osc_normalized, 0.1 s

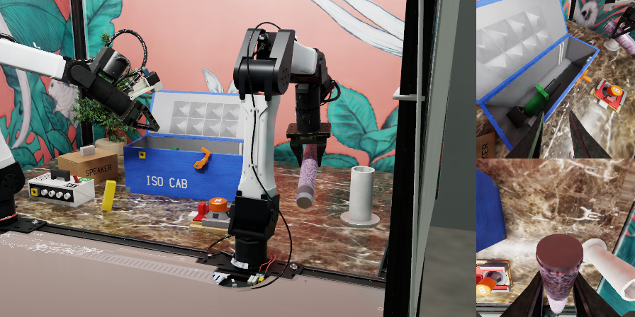R 340 -337 129, 18 -4 -98, 14 -99 7, 38. L 301 68 193, 55 -56 -62, -71 -70 1, 38. Camera -973 -642 518, 90 34 -27, 35 -94 0

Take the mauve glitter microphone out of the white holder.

[0.007, 0.026, -0.105, 0.000, 0.096, 0.047, 1.00, 0.000, 0.000, 0.000, 0.000, 0.000, 0.000, 0.16]
